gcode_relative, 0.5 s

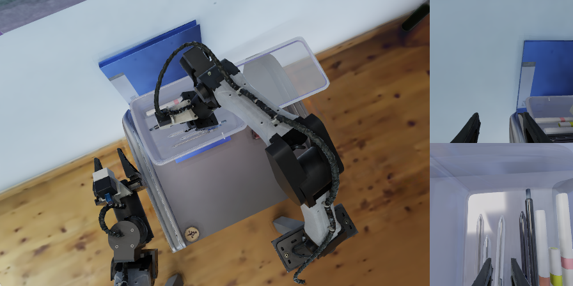R 411 -69 46, -2 54 -84, 100 -7 -7, 21. L 389 113 178, 100 -8 -1, -8 -100 -1, 49. Camera 206 -47 864, 15 -8 -98, -47 -88 0

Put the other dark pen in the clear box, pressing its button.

T1 G91 G1 X-0.5 Y-0.2 Z-1.5 A0.1 B0.1 C0.1 S22.0
T2 G91 G1 X0.1 Y0.1 Z-0.8 A-0.1 B0.1 C-0.2 S50.3
